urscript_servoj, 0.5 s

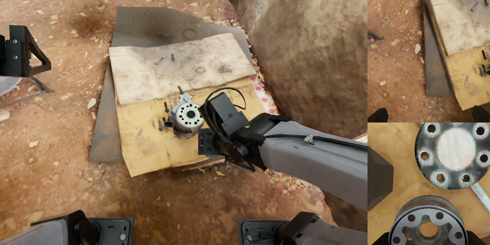R joints 36 83 40 -27 9 35, 243 -88 37, 34 7 -94, 0 -100 -8, 76. L joints 13 76 99 -84 7 11, 274 285 321, 48 0 -88, 1 -100 0, 92. Camera 56 0 547, 44 2 -90, 1 -100 -1
servoj([0.6274, 1.4496, 0.6972, -0.4742, 0.1588, 0.6186]) # right
rq_move(44) # right
servoj([0.2249, 1.3223, 1.7216, -1.4632, 0.1192, 0.1908]) # left
rq_move(0) # left

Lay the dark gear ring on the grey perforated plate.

servoj([0.6302, 1.4587, 0.6895, -0.4543, 0.1591, 0.6196]) # right
rq_move(14) # right
